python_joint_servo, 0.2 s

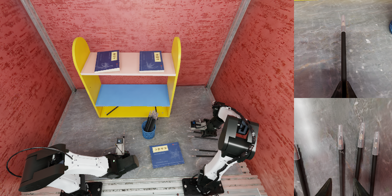R joints -22 99 62 -56 -12 -103, 273 -382 53, 3 20 -98, 99 -16 0, 32. L joints -74 84 28 -17 -46 -66, 183 114 41, 74 1 -67, 0 -100 -2, 7. Camera -125 -22 855, 66 -2 -75, -3 -100 0
right.servo_j([-0.386, 1.732, 1.079, -0.971, -0.202, -1.803])
right.gripper.move(0.032)
left.servo_j([-1.283, 1.474, 0.495, -0.298, -0.802, -1.149])
left.gripper.move(0.007)

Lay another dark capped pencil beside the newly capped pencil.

right.servo_j([-0.388, 1.732, 1.079, -0.980, -0.205, -1.803])
left.gripper.move(0.000)
